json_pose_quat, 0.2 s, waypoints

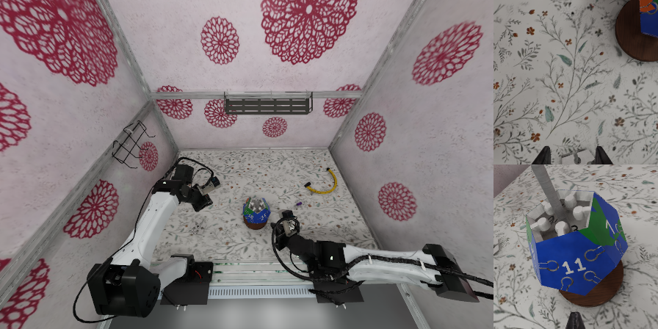R 152 -52 141, 70 55 -45, 47 -83 -28, 0. L 256 231 170, 28 -37 -89, -81 -58 -1, 34. Camera -56 59 799, 64 0 -77, 0 -100 0
{"right": {"position": [0.152, -0.052, 0.141], "rotation": [0.249, -0.840, -0.146, -0.460], "gripper": 0.000}, "left": {"position": [0.256, 0.231, 0.170], "rotation": [0.104, 0.863, -0.445, 0.214], "gripper": 0.034}}

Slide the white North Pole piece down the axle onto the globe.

{"right": {"rotation": [0.250, -0.840, -0.143, -0.459]}, "left": {"position": [0.231, 0.264, 0.160], "rotation": [0.114, 0.866, -0.434, 0.222], "gripper": 0.039}}
